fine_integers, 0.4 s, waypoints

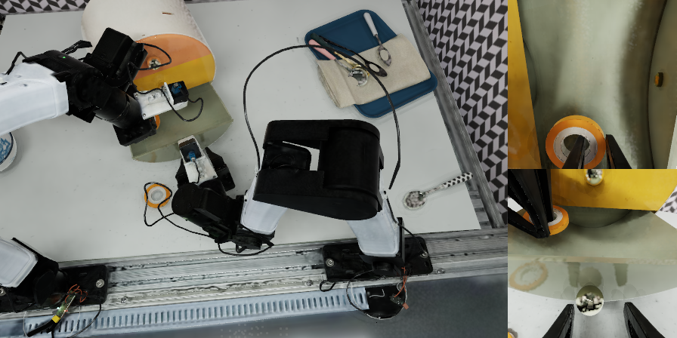R 233 30 47, 91 29 -31, 32 -94 7, 50. L 289 118 95, 27 -16 -95, -92 -33 -21, 18. Camera -109 -67 713, 42 -3 -91, -9 -100 -1
23264,2993,4687,-23949,-4663,-17574,5015,28926,11836,9502,-24859,18062,-4855,1842

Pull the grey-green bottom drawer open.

23520,3892,5999,-23274,-3958,-17697,5016,29706,11250,7146,-24697,17859,-4623,1558
